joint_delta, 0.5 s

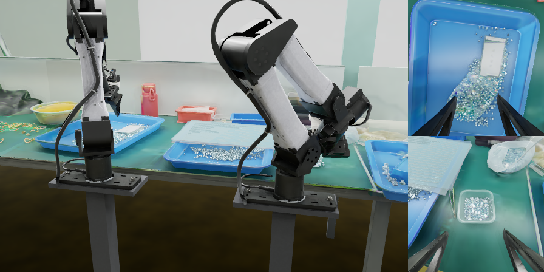R joints -44 54 13 -18 -38 -46, 213 -291 53, 73 16 -67, 23 -97 1, 91. L joints 27 104 75 -41 11 27, 376 388 91, 37 -1 -93, -2 -100 1, 67. Camera -807 -226 418, 93 22 -30, 23 -97 0

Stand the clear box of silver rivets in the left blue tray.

R500500500500500500501 L610390437492537558499
